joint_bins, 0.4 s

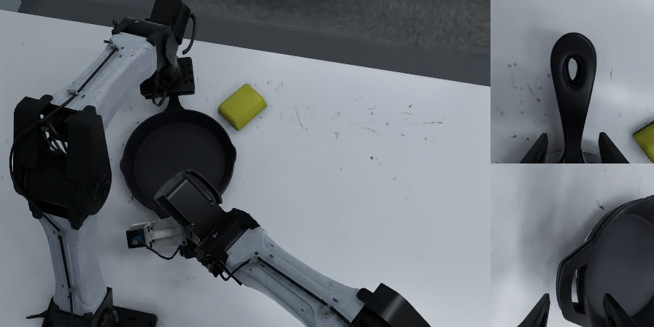R joints 58 98 58 -20 -1 -55, 209 116 66, 25 44 -86, 86 30 40, 55. L joints -5 125 100 -52 -6 -22, 474 211 61, 23 8 -97, 31 -95 -1, 51. Camera 58 -25 811, 35 7 -93, 19 -98 0

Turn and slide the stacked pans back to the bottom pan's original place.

107 66 114 80 117 110 176 127 131 128 131 127 129 121
